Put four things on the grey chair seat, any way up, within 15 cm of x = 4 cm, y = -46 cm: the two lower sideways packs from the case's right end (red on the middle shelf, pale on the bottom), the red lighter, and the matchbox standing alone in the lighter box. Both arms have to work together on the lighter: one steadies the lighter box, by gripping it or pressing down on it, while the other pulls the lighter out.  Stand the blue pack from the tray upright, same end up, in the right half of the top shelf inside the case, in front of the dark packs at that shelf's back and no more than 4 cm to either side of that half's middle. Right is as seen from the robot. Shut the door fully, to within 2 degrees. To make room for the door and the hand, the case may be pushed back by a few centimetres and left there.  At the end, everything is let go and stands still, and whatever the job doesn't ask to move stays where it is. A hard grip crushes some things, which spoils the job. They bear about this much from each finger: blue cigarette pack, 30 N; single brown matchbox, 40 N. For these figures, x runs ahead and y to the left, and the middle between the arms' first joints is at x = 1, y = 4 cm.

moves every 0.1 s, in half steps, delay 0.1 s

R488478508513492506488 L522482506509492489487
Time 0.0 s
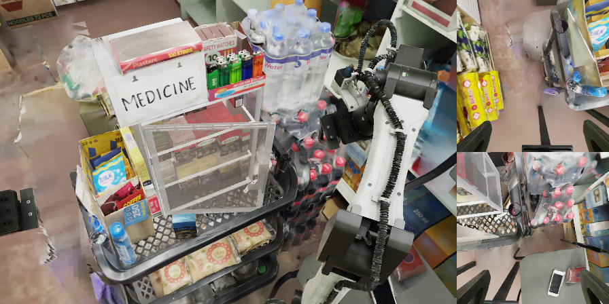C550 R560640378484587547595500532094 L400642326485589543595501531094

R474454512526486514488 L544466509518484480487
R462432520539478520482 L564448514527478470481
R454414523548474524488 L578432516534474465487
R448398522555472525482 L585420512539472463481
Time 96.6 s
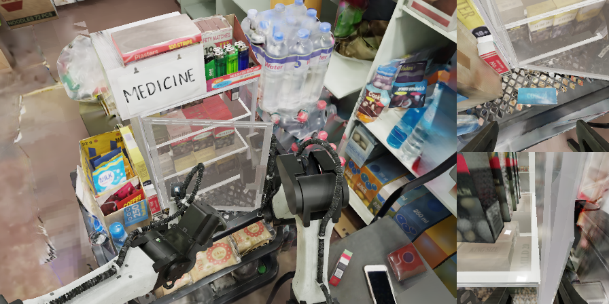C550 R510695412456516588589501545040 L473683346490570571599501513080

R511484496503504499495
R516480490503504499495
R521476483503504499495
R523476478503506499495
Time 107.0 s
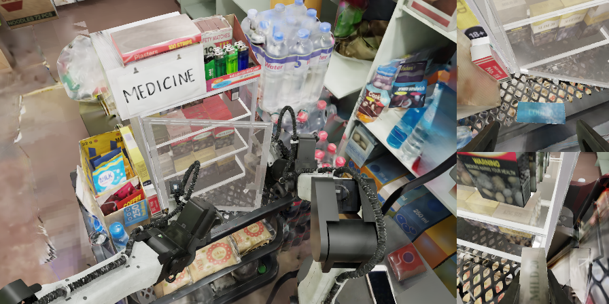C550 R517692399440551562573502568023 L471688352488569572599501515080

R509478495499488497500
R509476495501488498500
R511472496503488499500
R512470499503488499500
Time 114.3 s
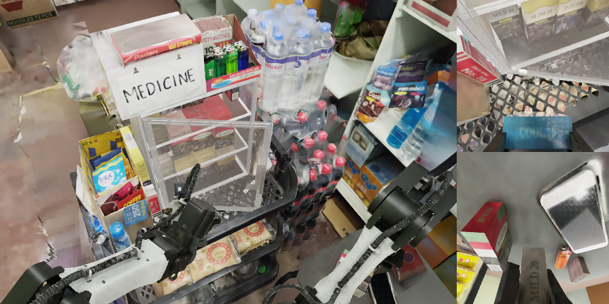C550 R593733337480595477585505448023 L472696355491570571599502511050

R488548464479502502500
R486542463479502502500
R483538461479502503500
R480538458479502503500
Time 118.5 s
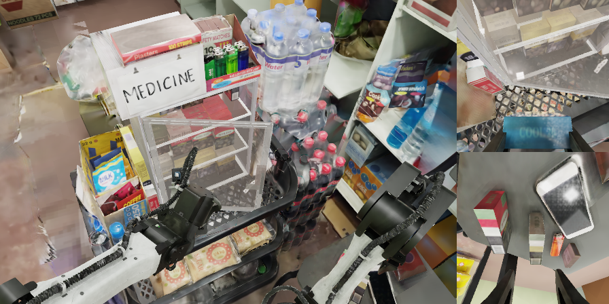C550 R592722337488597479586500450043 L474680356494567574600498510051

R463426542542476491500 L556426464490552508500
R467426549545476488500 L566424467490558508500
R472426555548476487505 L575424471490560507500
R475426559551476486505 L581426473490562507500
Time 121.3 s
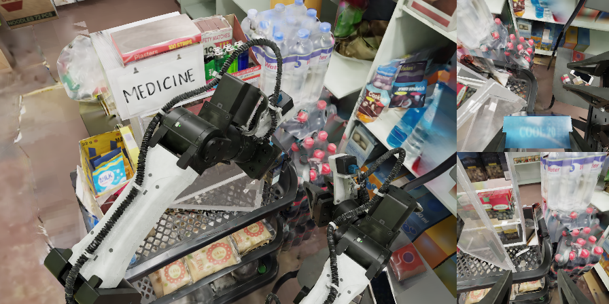C550 R545655358464526589593508535047 L519632358556570544562500422051

R444428470542470508500
R450430470539472507500
R450438466537472506500
R462442474530478501500
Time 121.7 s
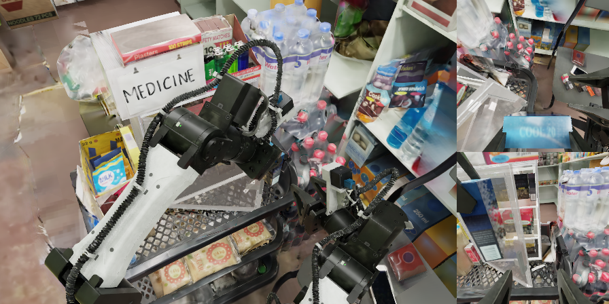C550 R537649353453508588588508547047 L519633358555571544562500422051

R465444475527480499500
R469448477525484498500
R467452476526486496500
R469452477524486496500
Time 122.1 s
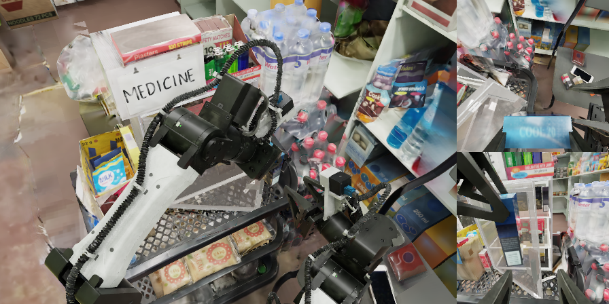C550 R533646350446498584584508554047 L519633358555571544562500422051

R471452478523488493500
R471456478521488492500
R470460475521490492500
R470464475520490494500
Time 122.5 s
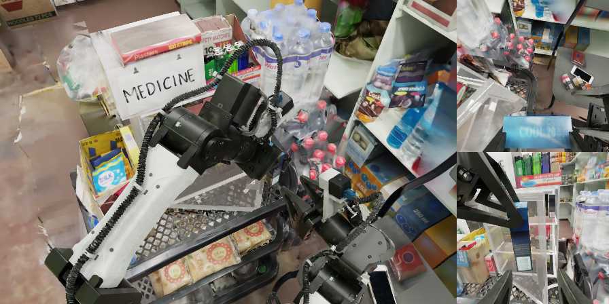C550 R530644349443493582581507558047 L519633358555570544562500422051

R472466479519492493500
R478468481517494492500
R484472486515496491500
R488478488512498492500
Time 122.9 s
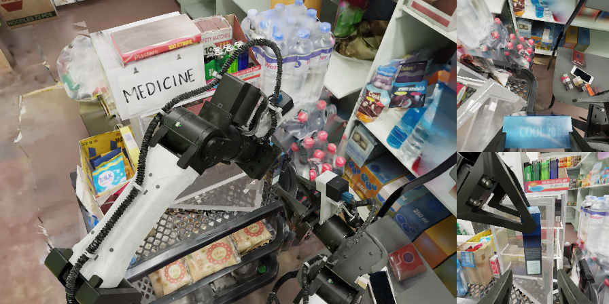C550 R528642347440490579579505561047 L519632358556570544562500422051

R489480491510498492500
R491482491510498493500
R491484491510498493500
R493486492510500493500
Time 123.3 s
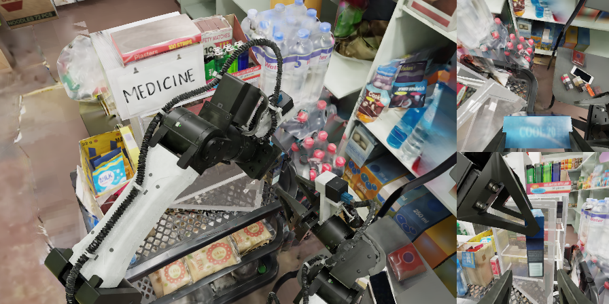C550 R528641347439489579579503561047 L519632358556570544562500422051

R495490496506500496500
R498496499
hold
hold
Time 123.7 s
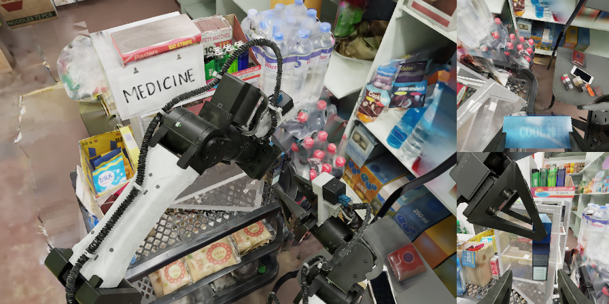C550 R526639346438488578579499562047 L519632358556570544562500422051

hold
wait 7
R495502515
R485504528
R481504537
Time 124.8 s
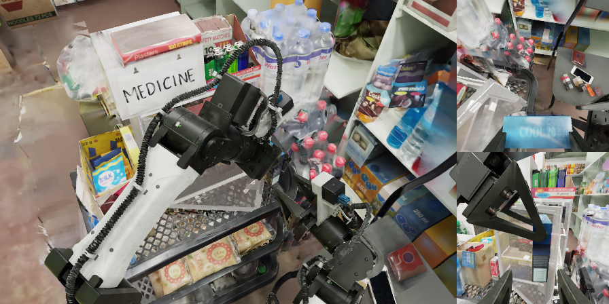C550 R525640346437487577577500563047 L519632358556570544562500422051

R492502542499510497500
R504504544500514496500
R509502533500514496500
R505494522505512494500
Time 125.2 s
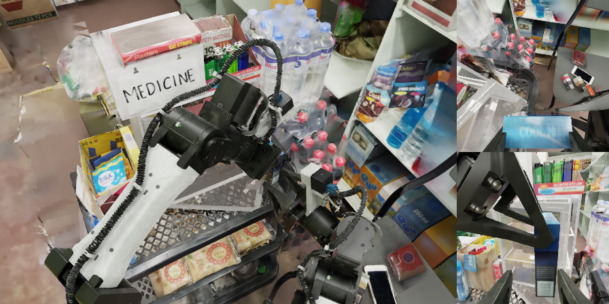C550 R522642352436488576576504565047 L519632358555570545563500422051

R500484515507508494500
R493482515510504493500
R495480515507502494500
R493480515509502495500
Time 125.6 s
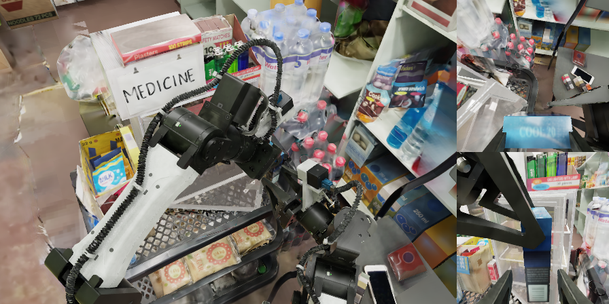C550 R521644355438490578578505562047 L519633358555570545563500422051

R496474509511502494500
R495470502514502493500
R498468499514502493500
R498466495514500493500
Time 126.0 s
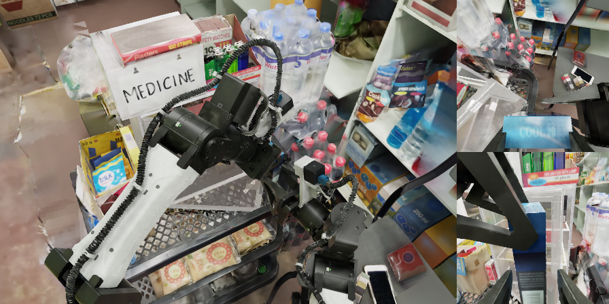C550 R521645357439491579579506561047 L519633358555570545563500422051

R498466495514498493500
R496468494513498495495
R496474494511498496495
R498482495509498495495
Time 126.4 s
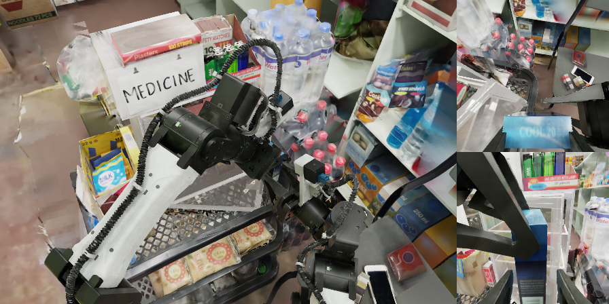C550 R521643357440490579579504561044 L519633358555570545563500422051

R498486495508498497495
R497490497505498498495
R495496496503496499495
R497500497500498500495
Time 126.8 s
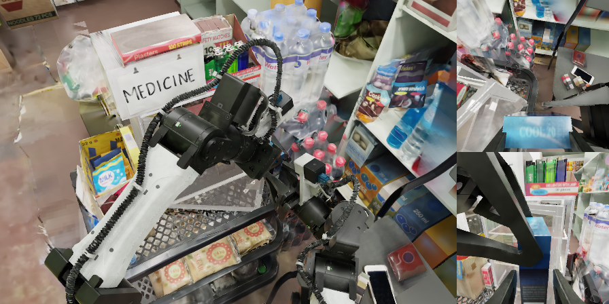C550 R521641357440488579579500561037 L519633358555570545563500422051

R498500499500498500495
R498502499500498500495
R498502499500498500495
R500502500499500502495
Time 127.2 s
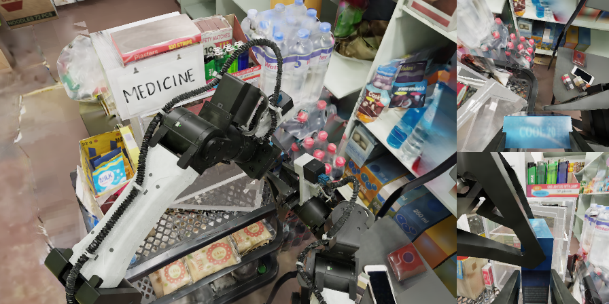C550 R520640356439487578579499561030 L519633358555570545563500422051

R500504500497500501495
R499504502497500501495
R502504501497500501495
R502504501497500501495
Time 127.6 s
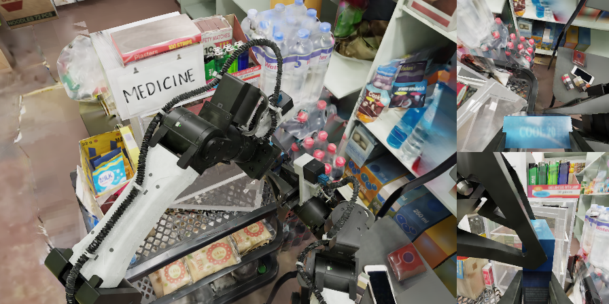C550 R520640356439487578579499562023 L519633358555571545563500422051

R502504501497500501495
R500504500497500501495
R500504500497500501495
R500504500497500501495
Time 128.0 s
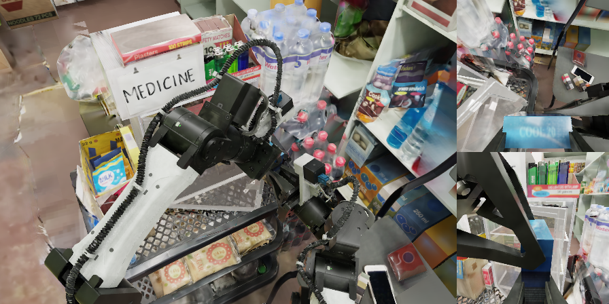C550 R520640356439487578579499562017 L519633358555571544563500422051

R500504500497500501495
R500504500497500501495
R500504500498500499508
hold
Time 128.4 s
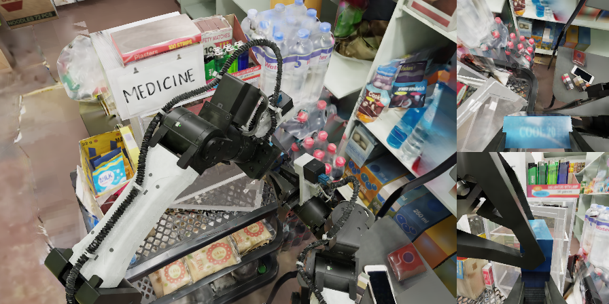C550 R520640356439487578579499562017 L519633358555571544563500422051

hold
hold
hold
hold
hold
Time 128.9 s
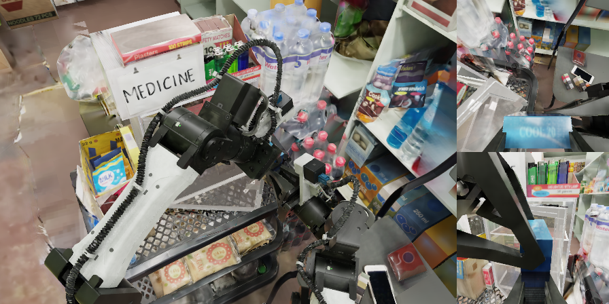C550 R520640356439487578579500562017 L519633358555571544563500422051

hold
hold
L500500500501500498522
L500500500501500498522
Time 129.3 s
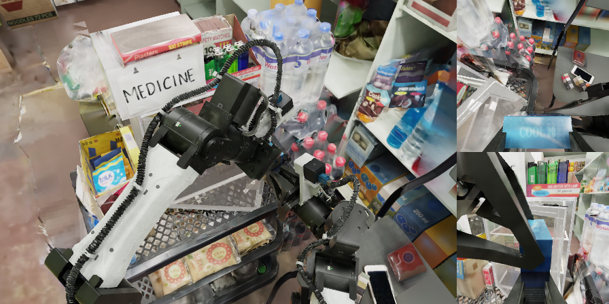C550 R520640356439488578579500562017 L519633358555571544563500422055

L500500500501500498513
R500494500
R500492500 L496496498
R500492500 L495494497
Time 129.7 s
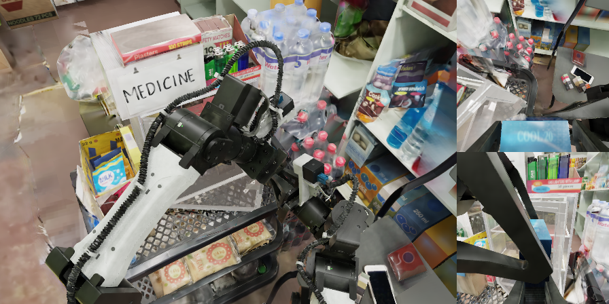C550 R520642356438490578578501562017 L520634359555571544562500422072

R500492500 L495490497
R500492500 L495490496
R500492500 L480466482
R500492500 L461448469
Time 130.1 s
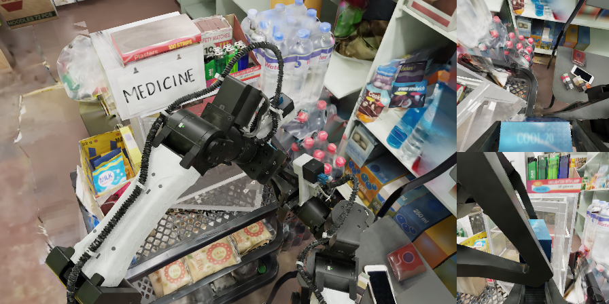C550 R520642356438490578578501562017 L520634359555571544562500422072

R502494501 L460448466
R502496501 L448446461500496500496
L435454459500492500500
R525496518499498502500 L432478466502484501495
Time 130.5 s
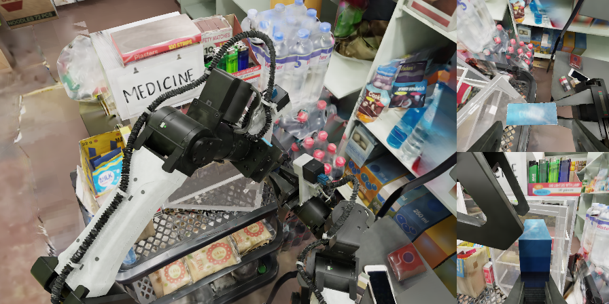C550 R520641356438488578578499562017 L516625354558567546562500422070

R549492538 L437502475503476499495
R559492545497496503500 L452512494506472496495
R548484544499486502500 L464512516515466491495
R537464539507478499500 L466512526520460489495
